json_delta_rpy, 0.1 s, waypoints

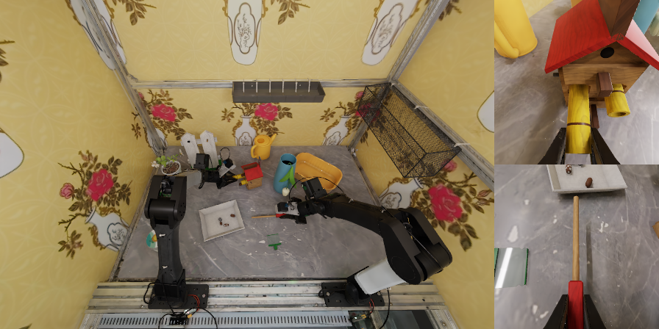R 277 -87 61, 9 69 -71, 98 6 18, 14. L 481 128 54, 27 -83 -49, -95 -31 0, 21. Camera -59 61 802, 64 0 -77, -1 -100 -1

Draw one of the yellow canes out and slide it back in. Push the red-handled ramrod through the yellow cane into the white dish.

{"right": {"position": {"x": -0.8, "y": 0.0, "z": 0.1}, "rotation": {"roll": -0.1, "pitch": 0.0, "yaw": 0.6}, "grip": 0.00}, "left": {"position": {"x": 7.8, "y": -20.1, "z": 2.0}, "rotation": {"roll": 0.2, "pitch": 0.5, "yaw": -0.3}, "grip": 0.00}}
